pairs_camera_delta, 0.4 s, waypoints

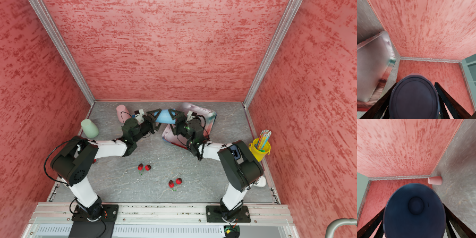R -40 -11 869, -65 -57 50, 0 66 75, 94. L -96 -18 874, 66 -57 48, 1 -64 -77, 69. Camera 895, 1 -63 -77

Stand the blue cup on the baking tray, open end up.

R: position x=+0 y=-1 z=+0 rotation rx=+0.3 ry=+0.4 rz=+0.1 grip=-3 | L: rotation rx=-0.1 ry=-0.1 rz=+0.1 grip=-12
